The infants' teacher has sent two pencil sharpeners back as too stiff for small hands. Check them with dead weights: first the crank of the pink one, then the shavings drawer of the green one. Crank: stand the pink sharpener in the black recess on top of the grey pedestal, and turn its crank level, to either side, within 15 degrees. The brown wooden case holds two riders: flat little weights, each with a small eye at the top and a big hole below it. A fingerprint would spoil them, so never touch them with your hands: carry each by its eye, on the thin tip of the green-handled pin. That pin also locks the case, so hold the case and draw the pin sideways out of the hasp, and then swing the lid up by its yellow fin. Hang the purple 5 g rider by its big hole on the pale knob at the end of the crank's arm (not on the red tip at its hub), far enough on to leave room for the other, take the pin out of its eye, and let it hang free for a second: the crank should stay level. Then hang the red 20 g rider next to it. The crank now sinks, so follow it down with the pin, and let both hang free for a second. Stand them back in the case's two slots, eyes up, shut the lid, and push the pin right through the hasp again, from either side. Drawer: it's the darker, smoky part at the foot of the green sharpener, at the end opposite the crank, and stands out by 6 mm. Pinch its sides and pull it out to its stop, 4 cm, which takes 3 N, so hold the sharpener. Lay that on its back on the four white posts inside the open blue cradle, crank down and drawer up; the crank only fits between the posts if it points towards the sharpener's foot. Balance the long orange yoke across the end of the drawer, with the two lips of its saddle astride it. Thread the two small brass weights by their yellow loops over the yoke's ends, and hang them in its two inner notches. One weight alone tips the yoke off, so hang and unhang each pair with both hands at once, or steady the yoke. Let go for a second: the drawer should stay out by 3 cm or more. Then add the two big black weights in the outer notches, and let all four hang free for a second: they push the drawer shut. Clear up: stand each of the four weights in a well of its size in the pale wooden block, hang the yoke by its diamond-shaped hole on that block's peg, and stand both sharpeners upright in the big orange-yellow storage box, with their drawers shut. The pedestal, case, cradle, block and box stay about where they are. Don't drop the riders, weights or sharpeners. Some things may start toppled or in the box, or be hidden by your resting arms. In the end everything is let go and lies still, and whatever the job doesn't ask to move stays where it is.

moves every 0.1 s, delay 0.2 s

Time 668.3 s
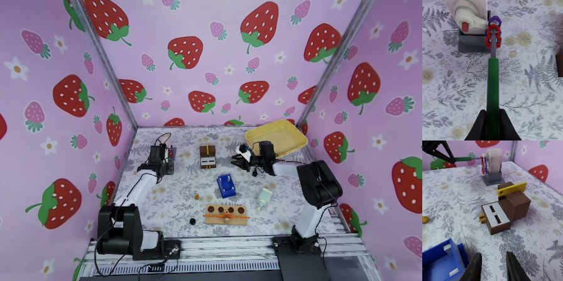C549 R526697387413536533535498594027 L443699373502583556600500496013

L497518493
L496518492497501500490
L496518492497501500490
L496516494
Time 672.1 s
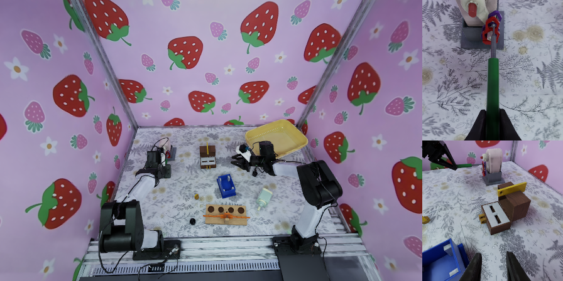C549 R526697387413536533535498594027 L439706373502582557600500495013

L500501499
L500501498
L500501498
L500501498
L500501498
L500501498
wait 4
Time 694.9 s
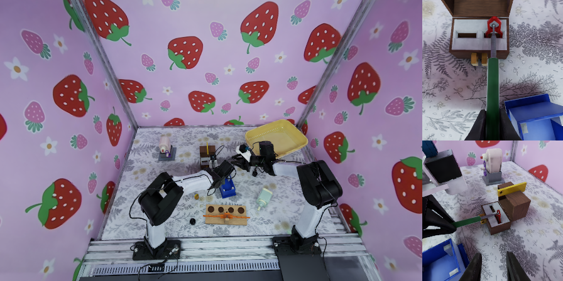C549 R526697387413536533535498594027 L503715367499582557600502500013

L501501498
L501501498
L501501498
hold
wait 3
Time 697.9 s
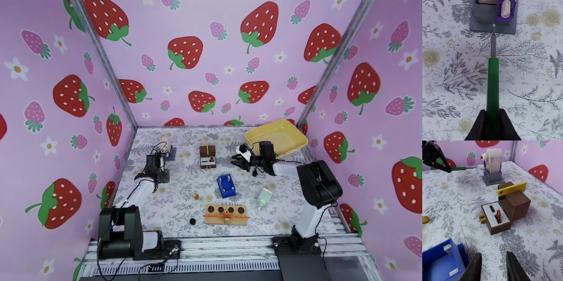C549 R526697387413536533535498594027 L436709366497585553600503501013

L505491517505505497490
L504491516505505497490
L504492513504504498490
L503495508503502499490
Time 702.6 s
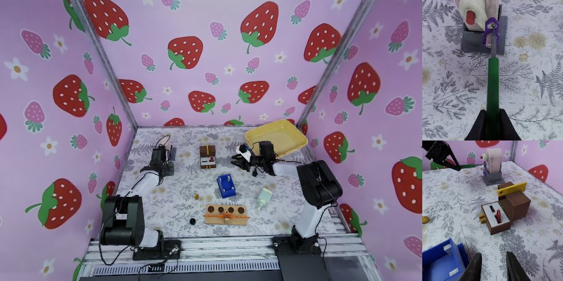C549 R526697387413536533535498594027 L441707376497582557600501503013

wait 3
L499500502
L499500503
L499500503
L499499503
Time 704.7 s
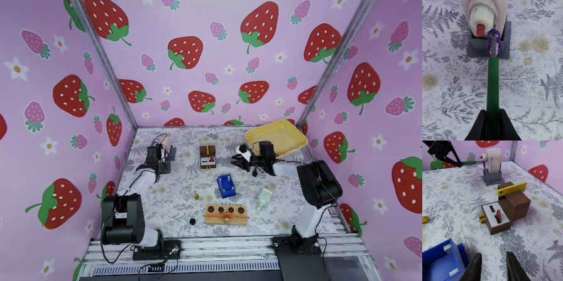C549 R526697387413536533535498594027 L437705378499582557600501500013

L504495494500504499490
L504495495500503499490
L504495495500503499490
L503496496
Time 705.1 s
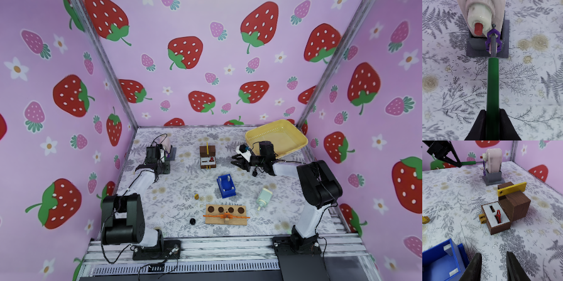C549 R526697387413536533535498594027 L437705377500582557600501497013

L502498497
L501500498
hold
hold
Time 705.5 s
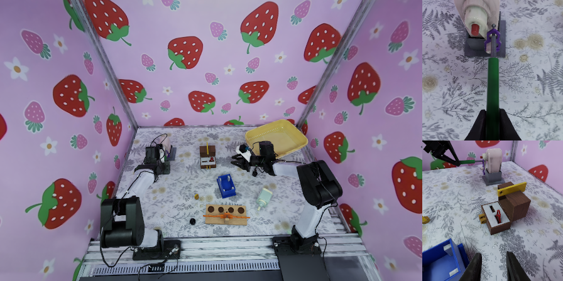C549 R526697387413536533535498594027 L438704376502582557600501495013

hold
L499500497
L499501494
L500501494
L500504494
L500506495
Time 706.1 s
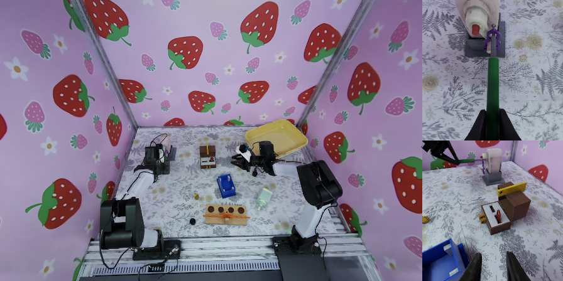C549 R526697387413536533535498594027 L437702376502582558600501495013

L501507496
L501507496
L500507496
L500506496
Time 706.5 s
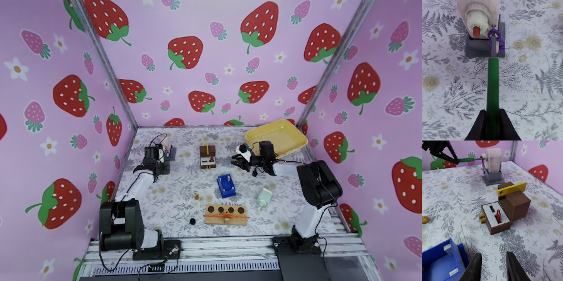C549 R526697387413536533535498594027 L437702376502581558600501495013

L500504498
hold
hold
hold
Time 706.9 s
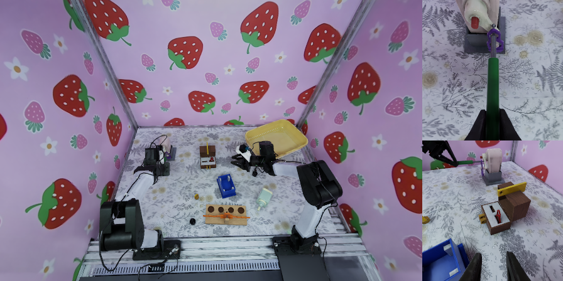C549 R526697387413536533535498594027 L437704374502582557600500495013

L500499498
L500499495
L500499496
L500499498
hold
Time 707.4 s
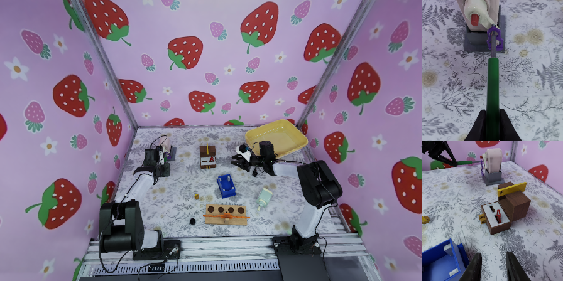C549 R526697387413536533535498594027 L438704373502582557600500495013

hold
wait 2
L499500497
L499500494
L499500494
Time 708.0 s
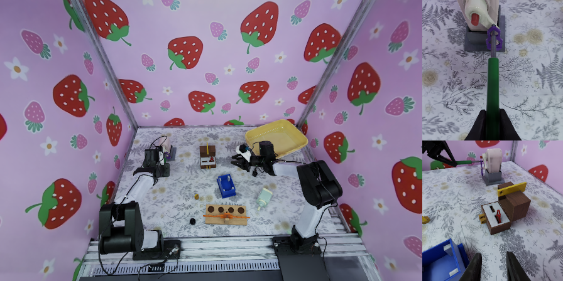C549 R526697387413536533535498594027 L438704373502582557600501495013

L499499497
hold
hold
hold
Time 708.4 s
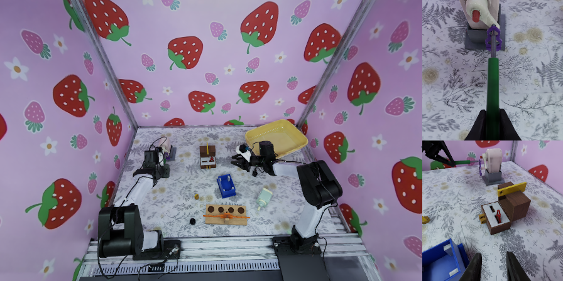C549 R526697387413536533535498594027 L437704372502582557600501495013

hold
L500501496
L500501493
L500501494
L500500496
L500501498
L500501498
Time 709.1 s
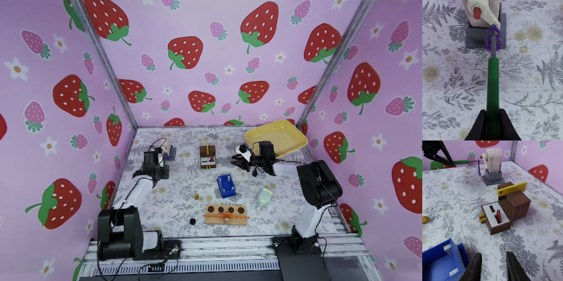C549 R526697387413536533535498594027 L437703371502582558600501495013

L501501498
L501501498
L501501498
L501501498
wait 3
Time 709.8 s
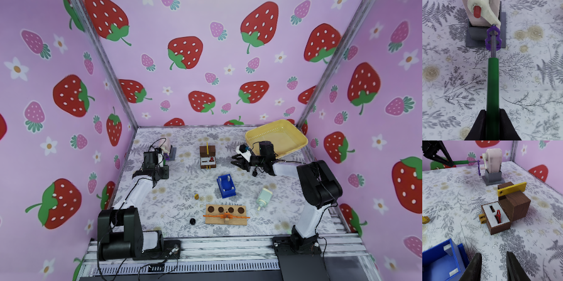C549 R526697387413536533535498594027 L437704370502582557600501495013

hold
L500500498
L500499497
L506496493500501500490
L511493489500502501490
L519491484
L525491481
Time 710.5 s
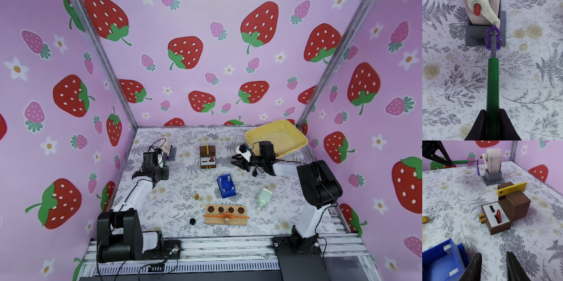C549 R526697387413536533535498594027 L438703369503582557600501495013

L537487486501497500490
L545484492502494499490
L557495496500492500490
L563503499498489501490
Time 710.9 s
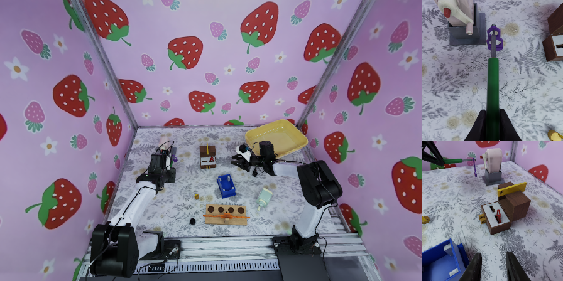C549 R526697387413536533535498594027 L450699364507581558599500487013

L565505504499487501490
L564504506500485501490
L555500510503485501490
L549499514504485501490
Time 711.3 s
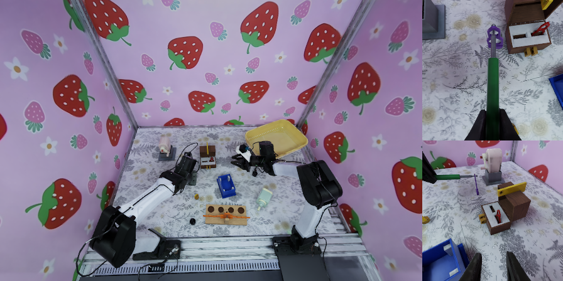C549 R526697387413536533535498594027 L475701360508584554599501484013

L534505518504486501490
L522511520503488502490
L504508521504489501490
L495501523505490500490
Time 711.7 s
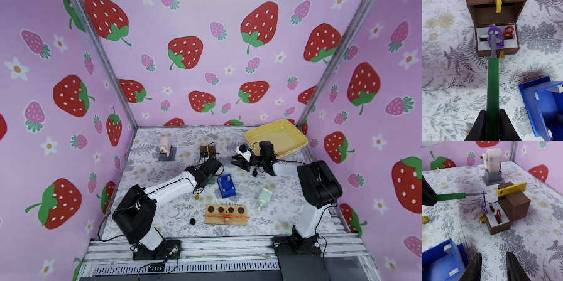C549 R526697387413536533535498594027 L493703362505584554600500490013

L493494520506492499490
L494494518505493500490
L497495514504495501490
L499495512504496501490
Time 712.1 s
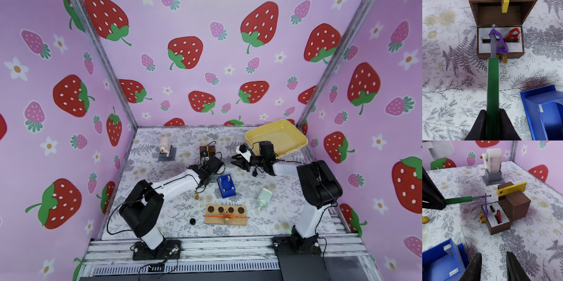C549 R526697387413536533535498594027 L493706365502584554600500496013

L499495512504496501490
L498496511504496501490
L498496511504496501490
L498497509503496501490
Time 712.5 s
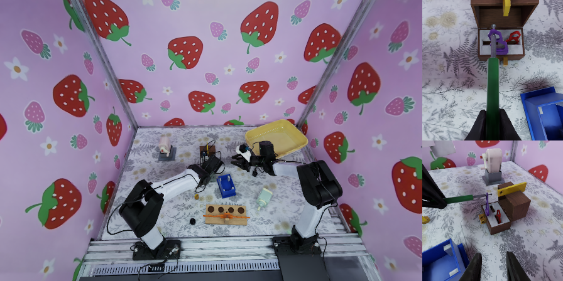C549 R526697387413536533535498594027 L493705366502584555600500496013

L499498507502497501490
L499499504
hold
hold
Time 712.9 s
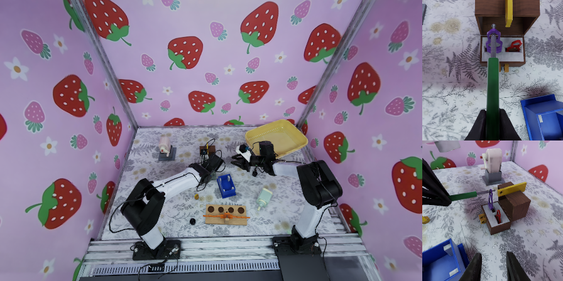C549 R526697387413536533535498594027 L493704368500582557600501499013

hold
hold
hold
hold
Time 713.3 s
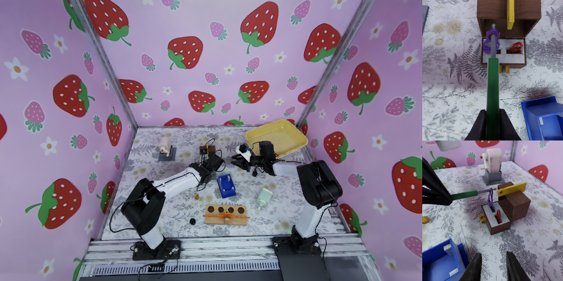C549 R526697387413536533535498594027 L493704369499582558600501500013

hold
hold
hold
hold
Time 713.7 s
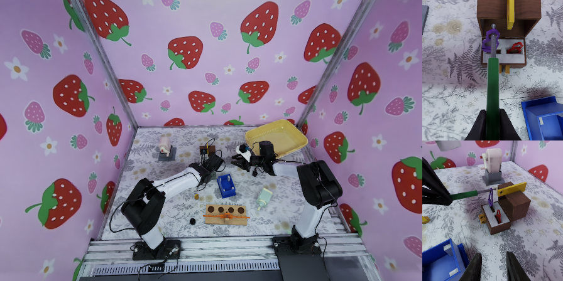C549 R526697387413536533535498594027 L493704369499582558600501500013

hold
hold
hold
hold
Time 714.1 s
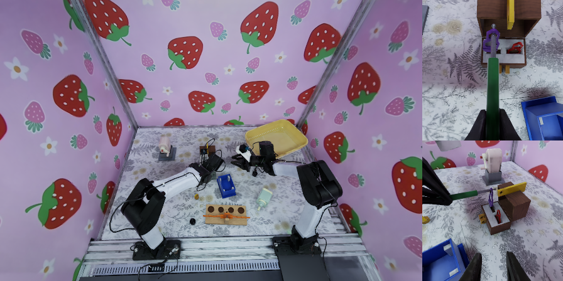C549 R526697387413536533535498594027 L493704369499582558600501500013

hold
hold
hold
hold
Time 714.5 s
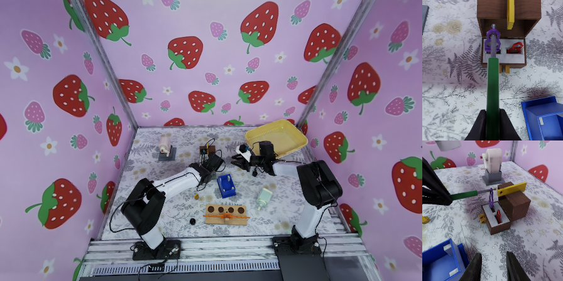C549 R526697387413536533535498594027 L493704369499582558600501500013

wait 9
L497509495498500501490
L494517492497500503490
L493523492497500503490
L494527492497500502490
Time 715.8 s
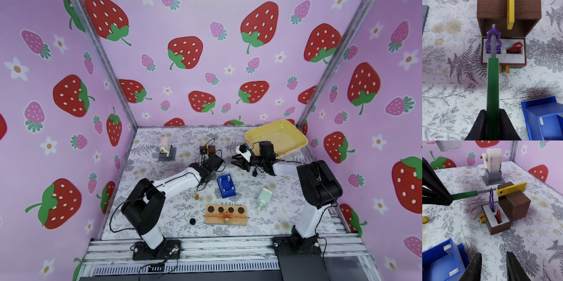C549 R526697387413536533535498594027 L493704369499582557600501500013

L497526497
L501522501501500499490
L504516504502500497490
L505512505503500497490
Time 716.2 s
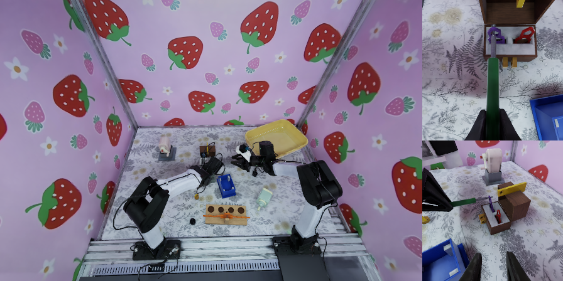C549 R526697387413536533535498594027 L491711367497583555600504500013

L504508504502500497490
L502506501
L499505499
L498506498
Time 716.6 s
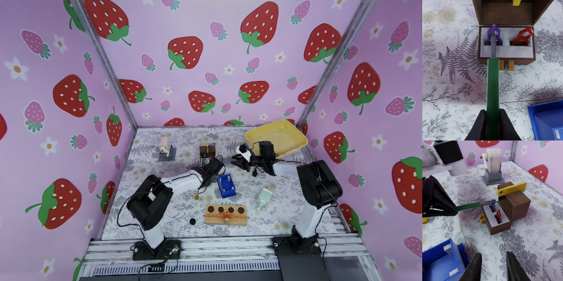C549 R526697387413536533535498594027 L493713369499582557600501500013

L498506497
L498506497
L498505497
L499503498
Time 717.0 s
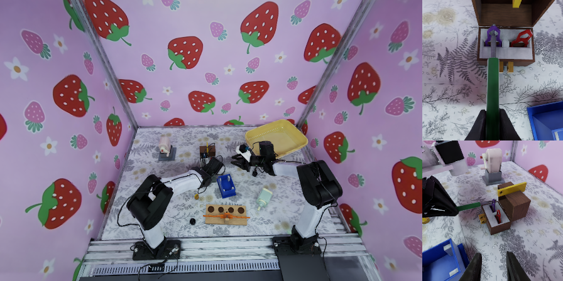C549 R526697387413536533535498594027 L493713369499582557600501500013

hold
hold
hold
hold
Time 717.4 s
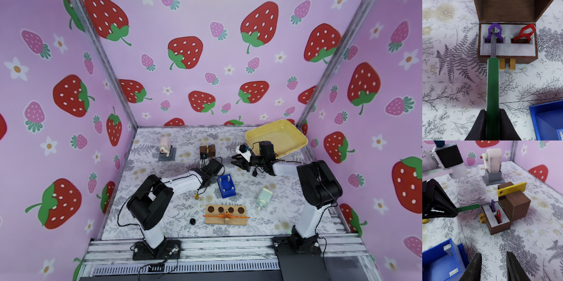C549 R526697387413536533535498594027 L492715369499582557600501500013

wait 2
L500500497
L501500495500501500490
L501499496
L502497498
L503495499
L503495499
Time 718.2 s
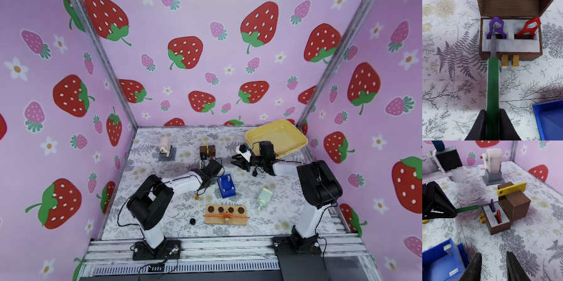C549 R526697387413536533535498594027 L492716368499583556600502500013

L503495500
L502495500
L502495500
L502495500
L502497500
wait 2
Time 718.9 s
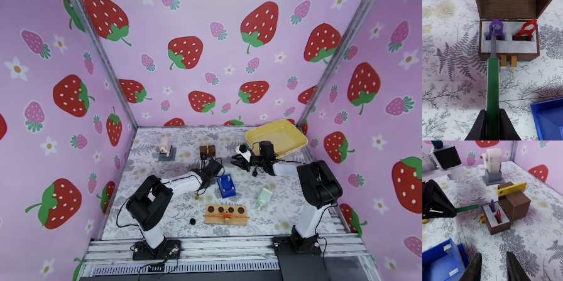C549 R526697387413536533535498594027 L492715368499582557600501500013

hold
L500500498
L499500496500501500490
L499500496
L499500498
hold
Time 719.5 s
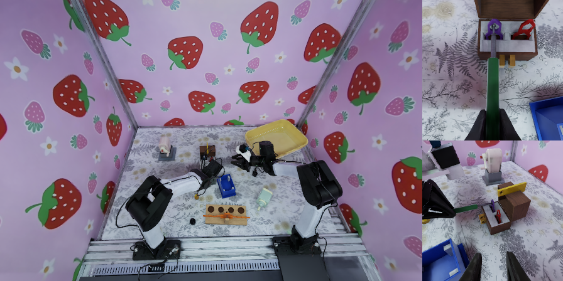C549 R526697387413536533535498594027 L492715367500582557600501499013

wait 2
L500501497
L500501495
L500501496
L500500498
hold
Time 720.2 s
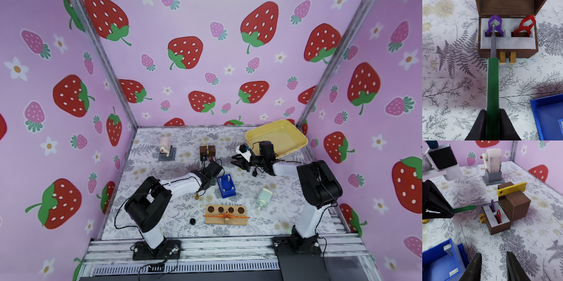C549 R526697387413536533535498594027 L492715366500582557600501499013

hold
R495489497501501500500 L498499496500500501490
R489479495502503500500 L497498493
R485468501500510499500 L497491488500501502490
R481460507498517498500 L496486484501502503490
R479464514494525497500 L488477486502506505490
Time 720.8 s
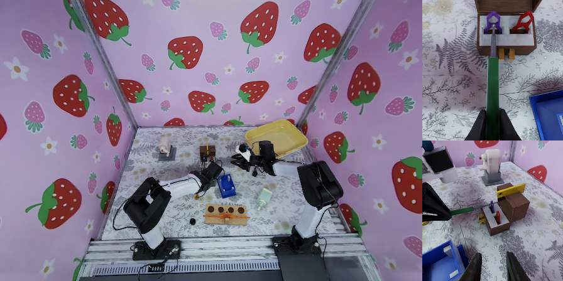C549 R525695387414536535536497593027 L493714364501582557600501497013

R479468522491531495500 L478471490502510507490
R477486526487536493500 L467467497504517511490
R478502529484538491500 L462466501504524514490
R479508530483540490500 L456474504505530516490
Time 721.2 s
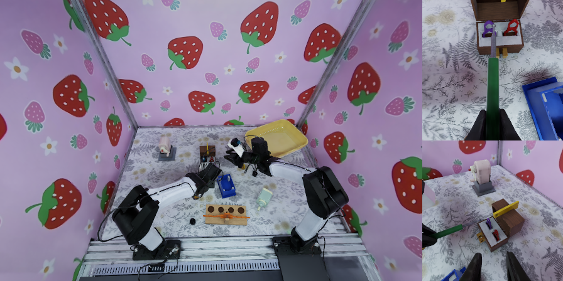C549 R516685389422541548552499585027 L491706361505580560599501490013

R481514531483541490500 L456480506505535517490
R484515529484541489500 L454493507505538517490
R485512526486541490500 L458499509505541516490
R486515524486541489500 L462516509504544515490
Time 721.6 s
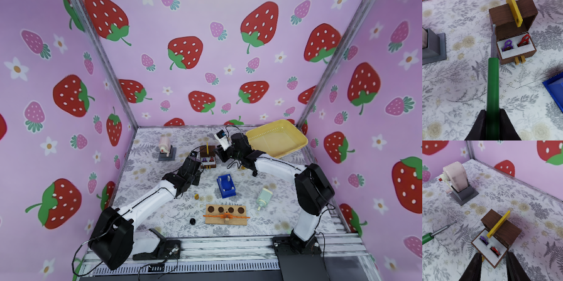C549 R504683396444553563576504565027 L474695363510576564594513470013

R488519521486541489500 L468529509503546513490
R496524518487539489500 L476538507505547511490
R506528516487537488500 L483540507507548510490
R516530510489530488500 L493537506509546508490
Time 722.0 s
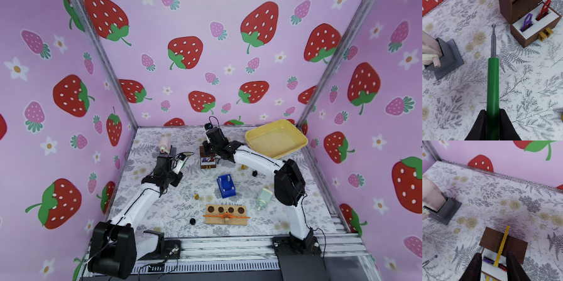C549 R493683405470563572594505535027 L454701365518579559578525443013

R520529505490523489500 L499532507512543506490
R521525496492515490500 L508517508514536504490
R516517494495509492500 L512504508515529503490
R512510495498506494500 L513495508512520501490
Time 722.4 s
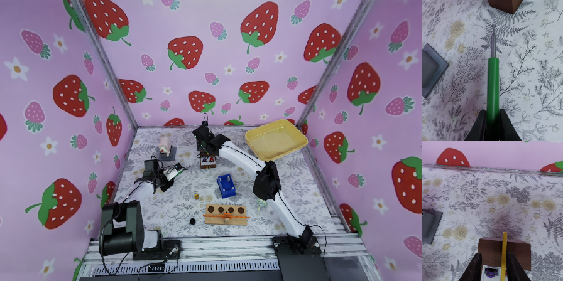C549 R493689410492571570600501510027 L446715366531580551550532420013

R508506498500504496500 L510495506508513499490
R506504499501504497500 L507499502503508498490
R505504499501503497500 L506501501501505497490
R504504499501502497500 L505501500500504497490
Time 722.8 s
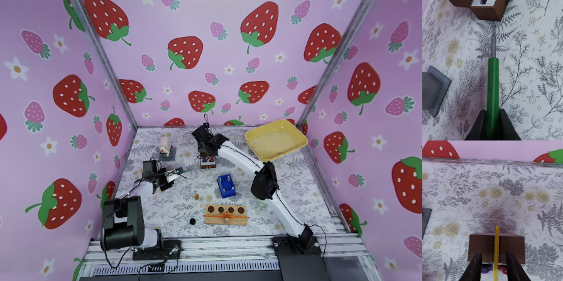C549 R495692409498574567600498505027 L448715368537576553534542416013

R502504499 L505501500500503496490
L504501500500502497490
L502501501
hold
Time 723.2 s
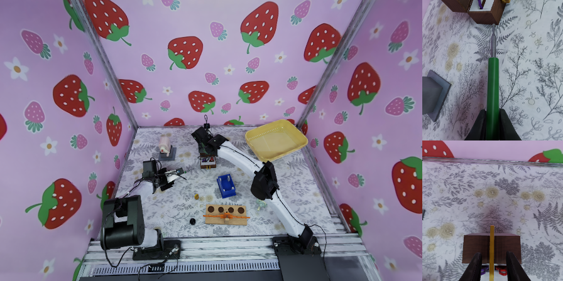C549 R497693409501573568600496503027 L449715368540575553532542415013

hold
hold
hold
R502507501499501499500
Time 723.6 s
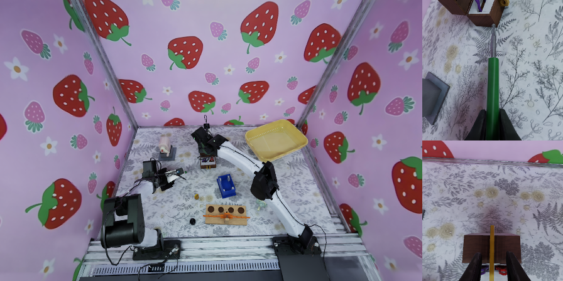C549 R497693408501573568600495503027 L449715368542574552532542415013

R505515503498501498500
R505520506
R504524509499501499500
R500520513501501501500
R495514514503500502500
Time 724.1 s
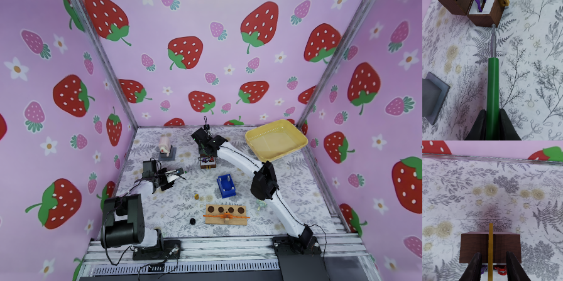C549 R497695408502574567600494503027 L449715368542574552532542415013

R496509514503500502500
R498507511502500502500
R501505509
R502504508
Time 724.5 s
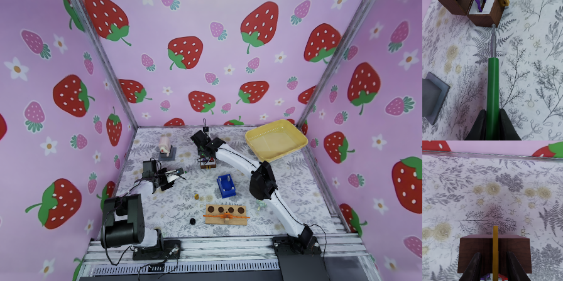C549 R496700410502573568600495503027 L449715368542574552532542415013

R503504507501500500495
R503502507501500500495
R503502507501500500495
R503501507501500500495
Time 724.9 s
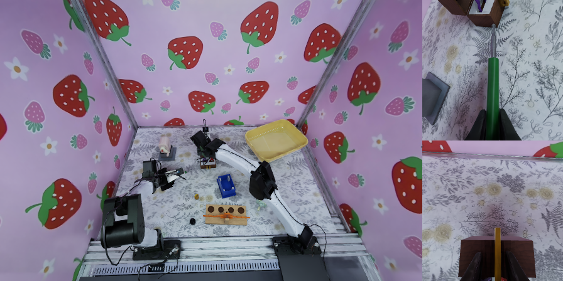C549 R495700410501573568600496503024 L449715368542574552532542415013

R503501506500500500495
R503502504500500499495
R501502502500500500495
R499501500500500500495
